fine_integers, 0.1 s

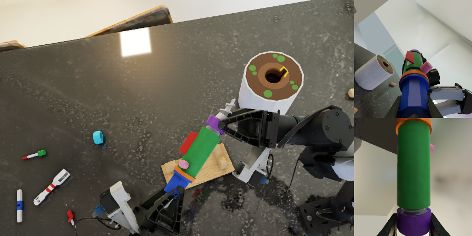R 197 -78 312, 23 93 30, -50 -15 85, 39. L 106 34 278, 63 -74 24, -56 -22 80, 30. Camera 5 8 844, 39 -2 -92, -24 -97 -8
19662,-7783,31183,-1810,15758,20270,3920,10629,3368,27843,14122,806,11003,2987

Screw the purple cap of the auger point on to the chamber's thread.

17840,-6945,29944,-2919,16572,20836,0,11120,3218,28242,14568,-2643,15059,0
